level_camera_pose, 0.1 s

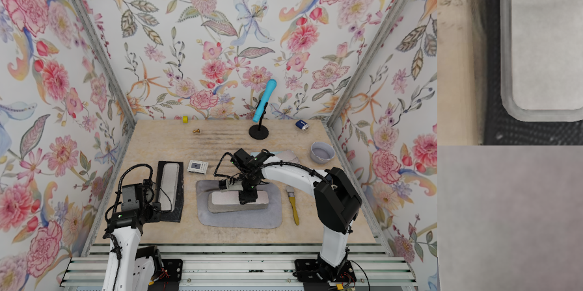R 93 799 384, -20 98 -3, -1 3 100, 57. L -259 770 315, -1 87 49, 100 1 2, 39. Camera 863, 0 77 64, 100 1 0
R523700346480598497499503600057 L435692329499587549600501502039

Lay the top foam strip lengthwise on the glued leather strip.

R522702348481598500501501600052 L435693329498587549600501502038
